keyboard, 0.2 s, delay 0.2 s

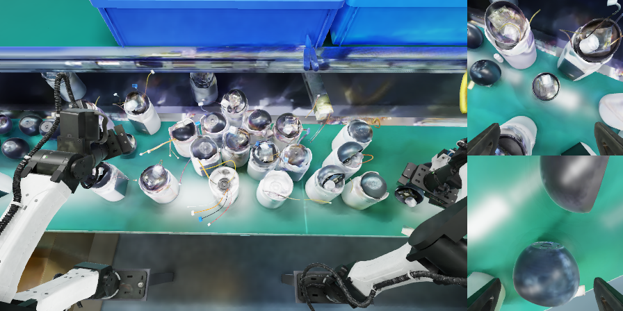R 534 759 211, 7 100 4, 81 -3 -59, 93. L -342 641 315, -19 78 60, 94 -5 35, 93. Camera 825, 0 92 39, 100 0 0

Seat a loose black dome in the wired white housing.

R> d1 r27 w1 L> a25 f4 s3 k2 q2
